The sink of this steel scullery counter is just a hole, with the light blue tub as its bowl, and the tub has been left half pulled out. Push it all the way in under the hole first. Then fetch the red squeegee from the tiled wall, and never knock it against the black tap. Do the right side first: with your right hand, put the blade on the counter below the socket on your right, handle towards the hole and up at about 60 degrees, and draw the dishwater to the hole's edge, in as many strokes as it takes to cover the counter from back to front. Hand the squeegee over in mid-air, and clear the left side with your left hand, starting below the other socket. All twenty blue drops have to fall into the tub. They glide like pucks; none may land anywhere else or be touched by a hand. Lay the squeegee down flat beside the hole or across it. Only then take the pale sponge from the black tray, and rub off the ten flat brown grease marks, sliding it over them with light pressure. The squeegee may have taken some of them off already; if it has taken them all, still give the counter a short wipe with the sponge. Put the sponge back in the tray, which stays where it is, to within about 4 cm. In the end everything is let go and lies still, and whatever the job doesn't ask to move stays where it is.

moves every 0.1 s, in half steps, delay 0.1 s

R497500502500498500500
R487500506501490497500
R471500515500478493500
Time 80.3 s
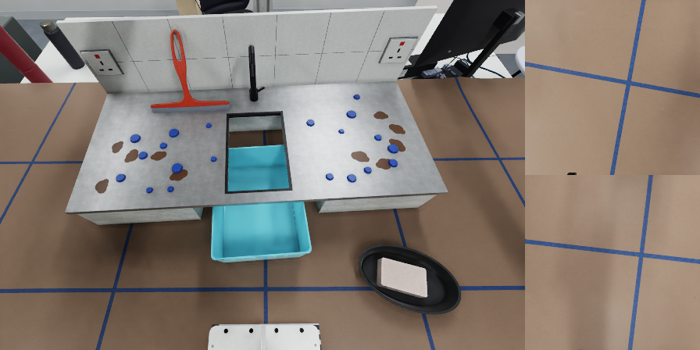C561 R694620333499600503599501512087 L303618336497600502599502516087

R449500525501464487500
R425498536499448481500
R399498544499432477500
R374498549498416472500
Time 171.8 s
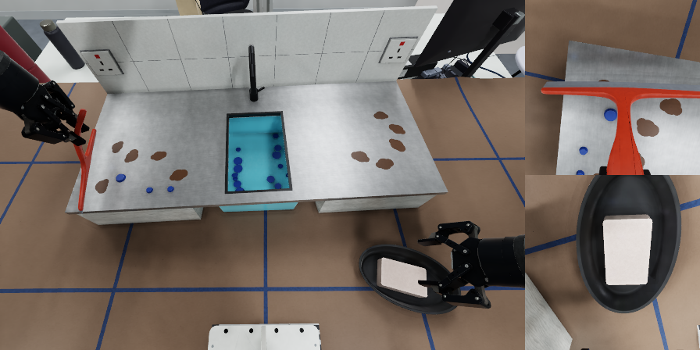C561 R581634272455588514471501404080 L404605333523597502481502598035

R509506496 L503538498
R511506498 L503534498
R511506498 L504530499
R512506497 L514522503
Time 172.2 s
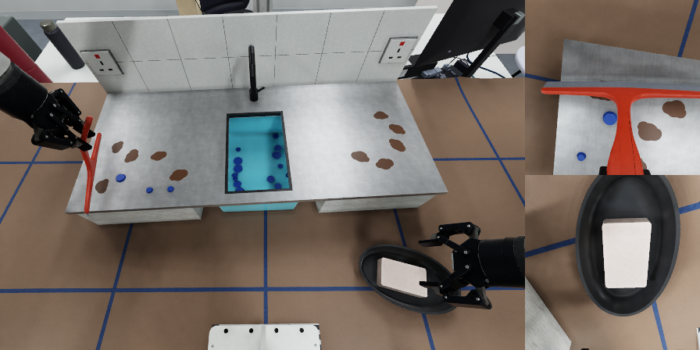C561 R582634272456589513471500404080 L404609333524597503481502598035

R512508497 L525516505
R515508497 L536510507
R514508495 L544506508
R514508495499500496500 L547504509
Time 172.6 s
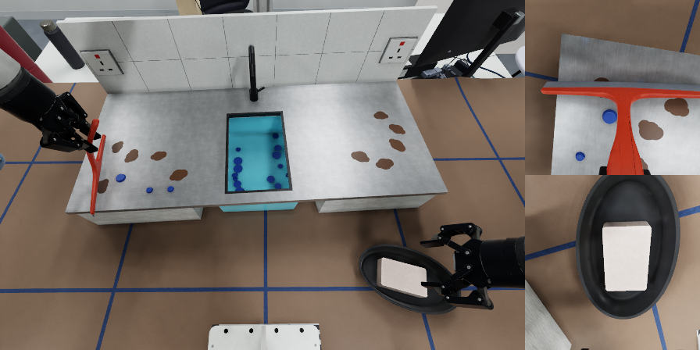C561 R583635271456589513471500404080 L407611334524597503482502598035

R514508495 L549502508
R514508495 L549502508
R512508497 L542502508
R512506497 L542502508
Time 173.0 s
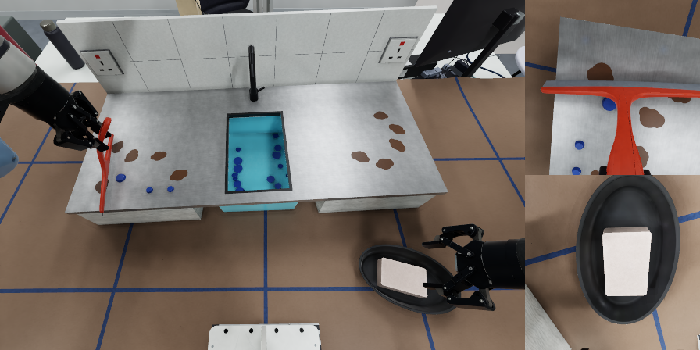C561 R584636271457589513471500404080 L412611335524597503482502598035

R512506497 L543502507
R514508495 L546502507
R514508495 L547502509
R515508494498500497500 L549502508
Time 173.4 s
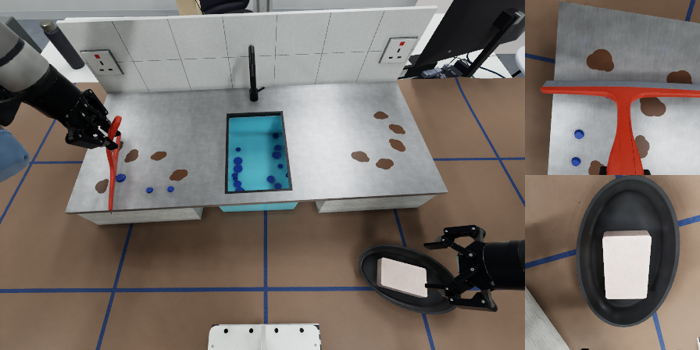C561 R586636270457590513471500404080 L417611336524597503482502598035

R515508494 L550502510
R515508494 L550502510
R514508495 L542502508
R515508497 L542502508
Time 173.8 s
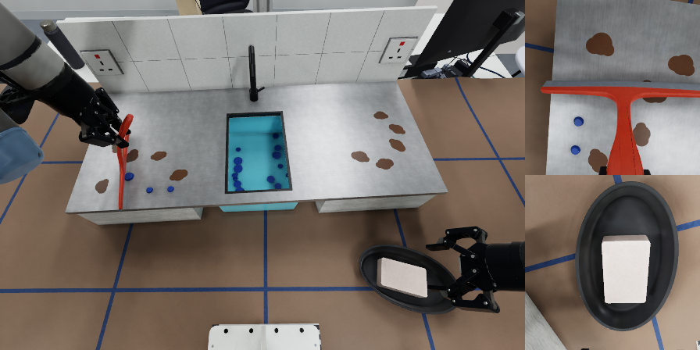C561 R587637270458590512472500404080 L423611337524597503482502598035

R512508497 L543502507
R512508497501500497500 L546502507
R514508495 L547502509
R514510495 L549502508
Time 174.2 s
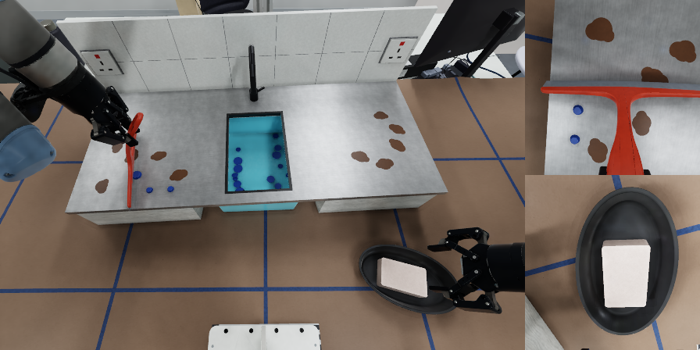C561 R588638270459590512472500404080 L428611338524597503482502598035

R514510495499500496500 L550502510
R514510495 L550502510
R514508495 L543502507
R514508495 L543502507
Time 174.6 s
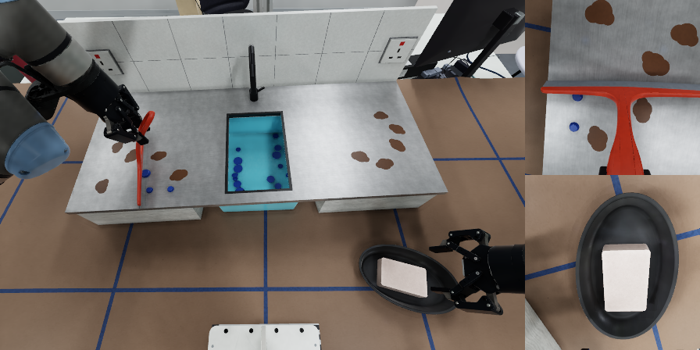C561 R589638269459591512472500404080 L434611339524597503482502598035

R514508495 L543502507
R514508495 L546502507
R514508495499500498500 L547502509
R514508495 L549504508
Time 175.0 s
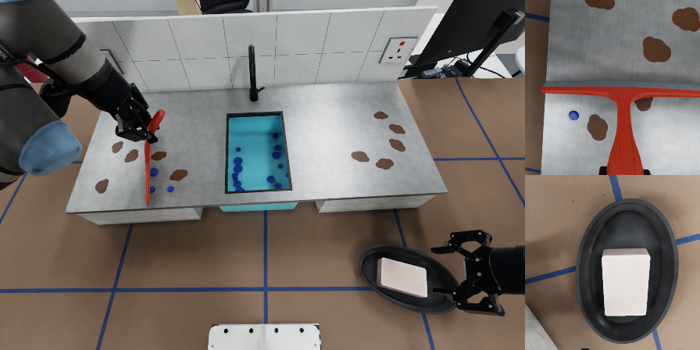C561 R591639269460591512472500404080 L439611340524597503482502598035

R514508495 L550504510
R514508495498498497500 L550502510
R514508495 L543502507
R514508495 L543502507
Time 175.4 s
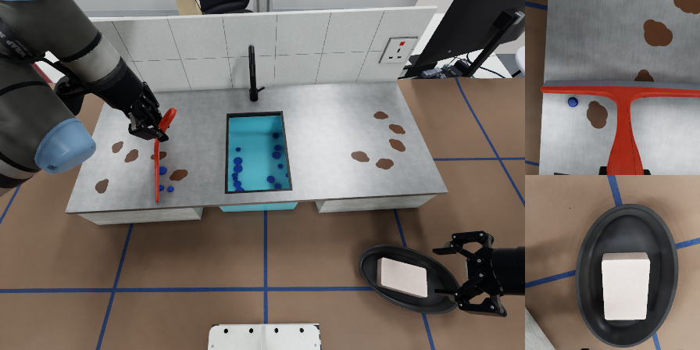C561 R592640268460591512472500404080 L445611341524597503482502598035

R515508497 L543502507
R515508497 L546502507
R515508497 L549502508
R515508497501500497500 L549502508
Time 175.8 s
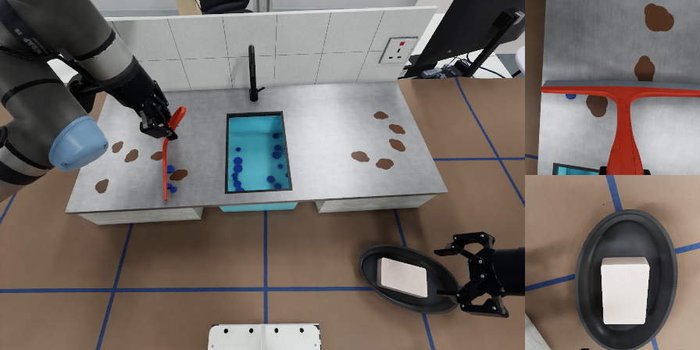C561 R593641268461591511472500404080 L450611342524597503482502598035

R514508495 L551502507
R514508495 L551502507
R514508495 L543502507
R514508495498500497500 L543502507498502501490
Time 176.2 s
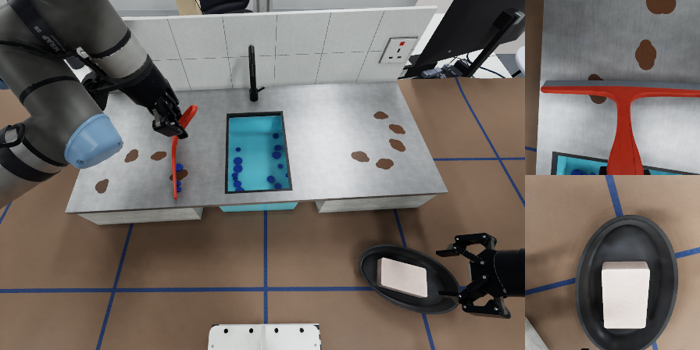C561 R594641267462592511472500404080 L456611343524597503482502598035

R514508495 L543502507
R514508495 L548502506498504501490
R515508497 L548502506
R517508496 L551502507
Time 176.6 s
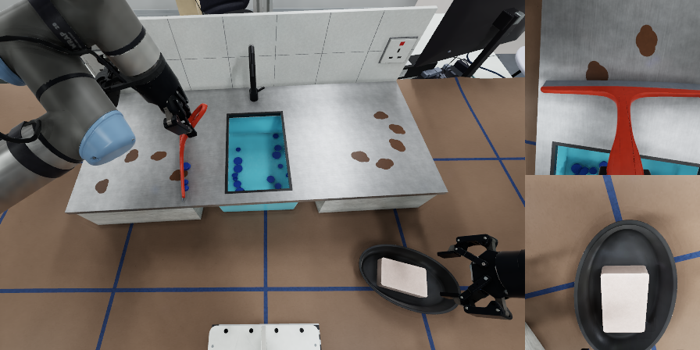C561 R596642267462592510472500404080 L461611344523597502482502598035

R515508497501500497500 L551502507500504500490
R515508497 L551502507
R514508495 L544502504
R514508495499500496500 L544502504500504500490
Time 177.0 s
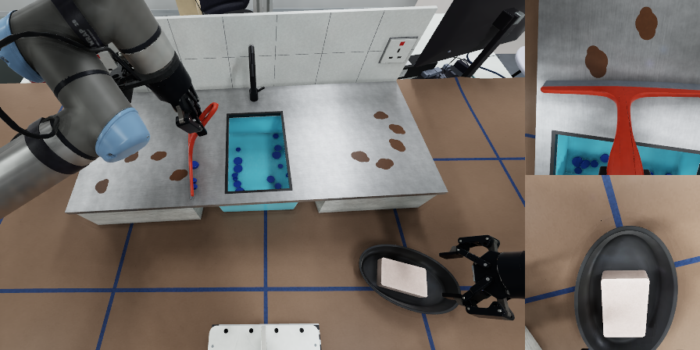C561 R597643267463592511472500404080 L467611345523597502484502599035

R514508495 L545502506
R514508495 L548502506500504500490
R514508495 L549502505
R514508495 L551502507500506500490
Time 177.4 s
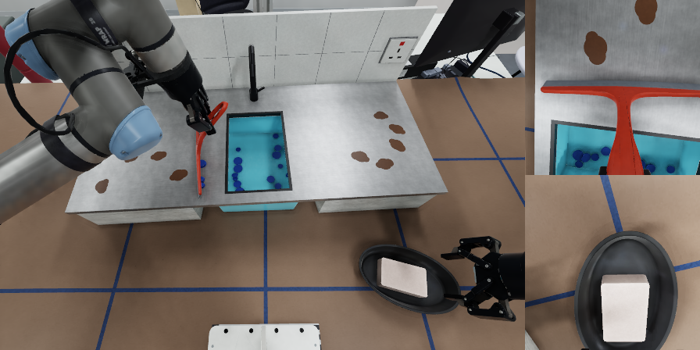C561 R598644266464593510472500404080 L472611346523597502485502599035

R515508494 L551502507
R514508495499500498500 L551502507
R514506495 L544502504
R514506495 L544502504
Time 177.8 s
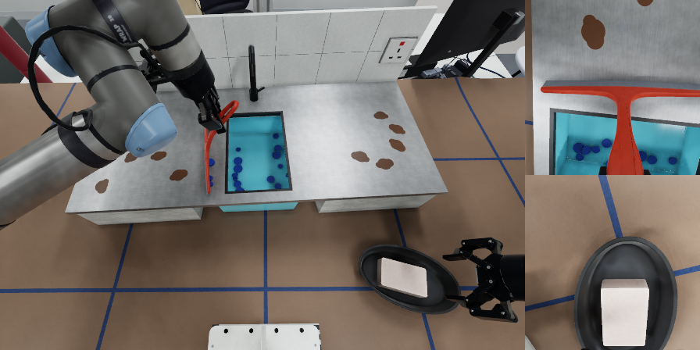C561 R600644266464593510473500404080 L478611347523597501487502599035

R514508495498500497500 L544502504500504500490
R514508495 L548502506
R514508495 L549502505
R517508496 L551502507
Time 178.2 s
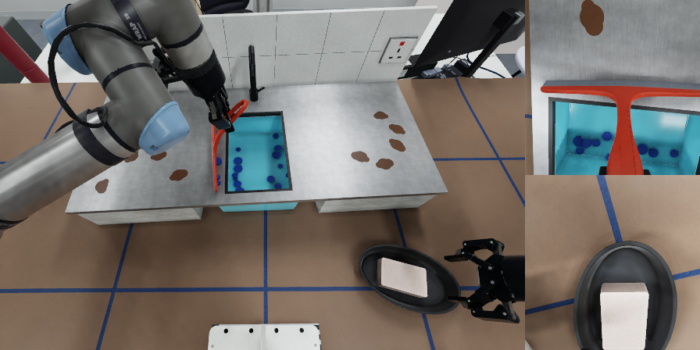C561 R601645265465593510473500404080 L483611348523597501488502599035

R517508496 L551500507
R517508496501500497500 L551500507
R514508495 L545500506500502500490
R512506497 L539502505
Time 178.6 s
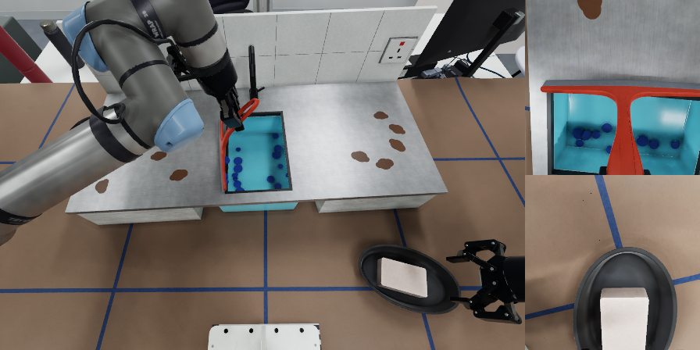C561 R602646265466593509473500404080 L489611349523597501489502599035

R509506496501498497500 L535502505
R508504497 L527492504
R506504498 L518484502
R506504498 L512476499
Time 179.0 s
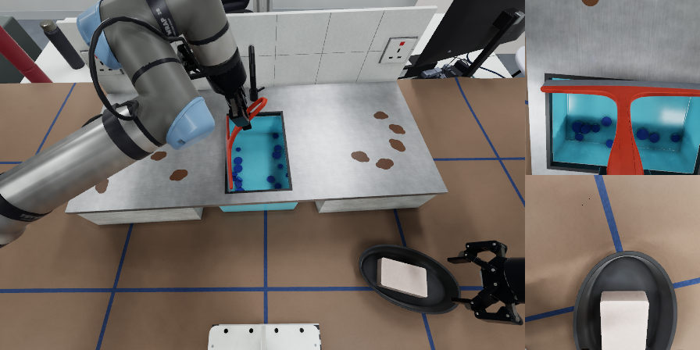C561 R603646265466594510473500404080 L493611349523597501489502599035

R506504498 L506472498
R504502499 L504470499
L503468501
L503470501
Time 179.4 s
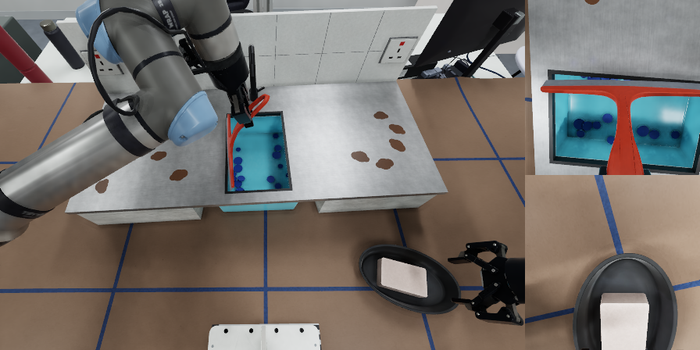C561 R604647264467594509473500404080 L494609349523597500489502599035

L501472502
L501476502
L501478502
L500480500
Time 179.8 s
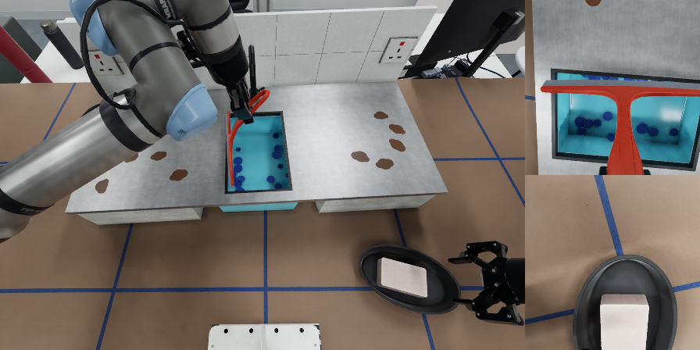C561 R604647264467594509474500404080 L494606349523597500489502599035

L500480500
L500482500
L503484501
L503484501
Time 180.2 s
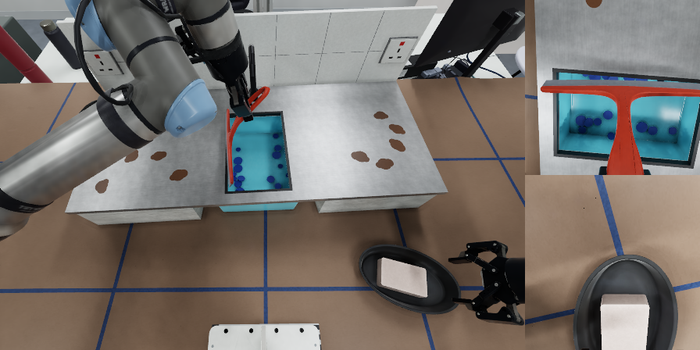C561 R604647264467594509473500404080 L493604349523597500489502599035

L503486501
L501486502
L500488500
L500488500
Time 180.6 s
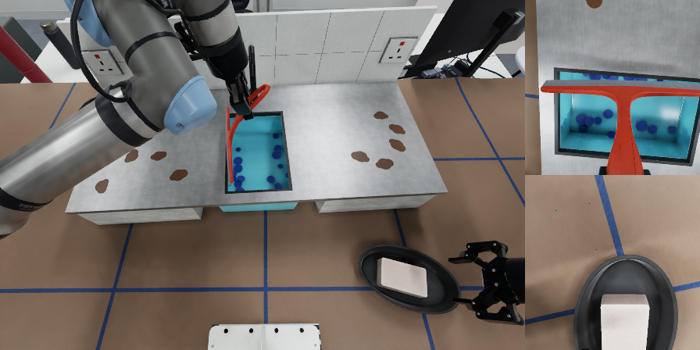C561 R604647264467594509473500404080 L494602349523597500489502599035

L500488500
L501488502
L503488501
L503488501
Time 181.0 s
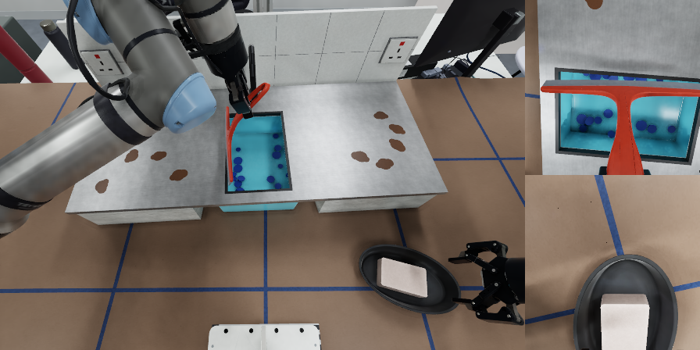C561 R604647264467594509473500404080 L493601349523597500489502599035

L503488501
L500488500
L500490500
L500492500
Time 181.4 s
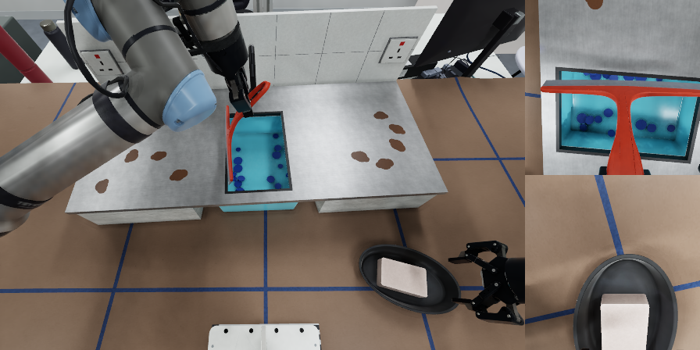C561 R604646264467594509473500404080 L494600349523597500489502599035

L501494502
L501496502
L503496501
hold
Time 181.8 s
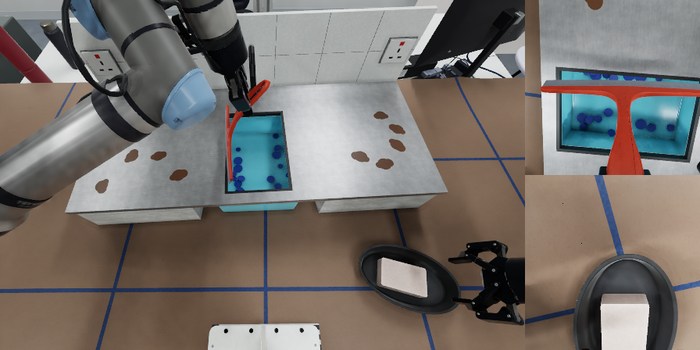C561 R604646264467594509473500404080 L494600349523597501489502599035

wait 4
L500512500498500508490
L503524501498502516490
L506536501497502524490
L507544500497502528490
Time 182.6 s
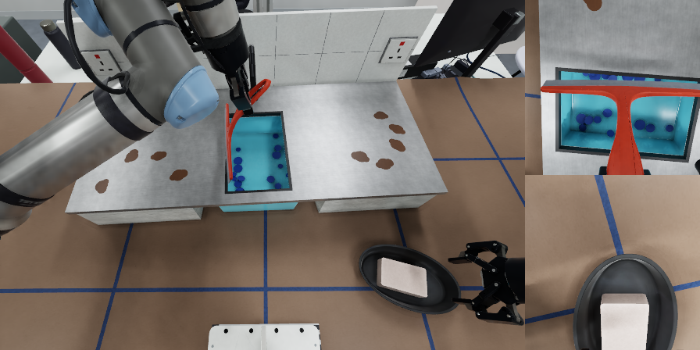C561 R604646264467594509473500404080 L494600350521598501489502599035

L509548499497502531490
L509550499497502531490
L509550499498504533490
L509548499497504531490
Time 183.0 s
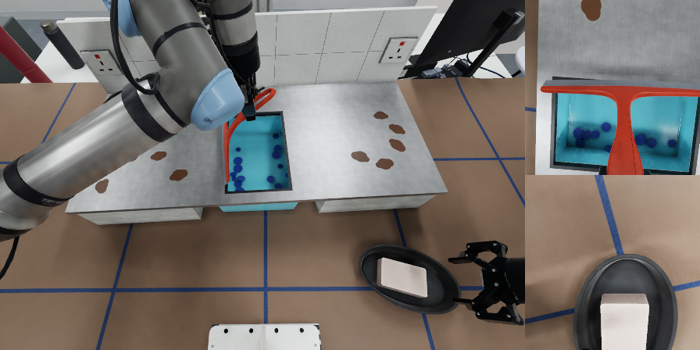C561 R604646264467594509473500404080 L495605350509600500490501599035

L509548499497504531490
L509550499495504532490
L509550499496502534490
L509548499497502531490
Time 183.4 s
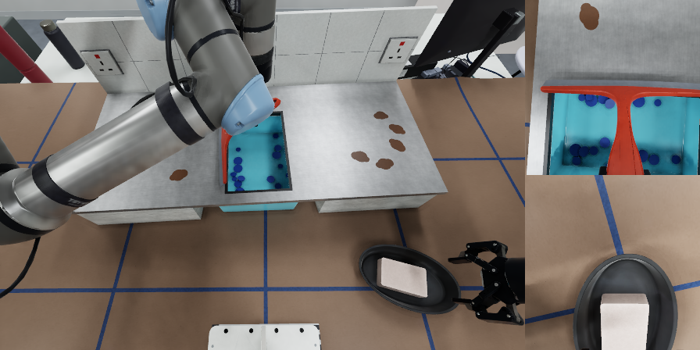C561 R604646264467594509473500404080 L496611350496600499491501600035

L509548499497502531490
L511548498498502533490
L511550498496504534490
L511548498497504531490
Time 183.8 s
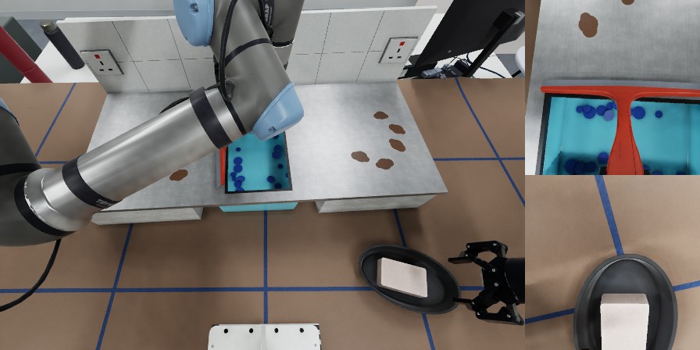C561 R604646264467594509473500404080 L497616351482598498492501600035

L509548499497504531490
L509548499497502531490
L509548499496502534490
L509546499497502531490
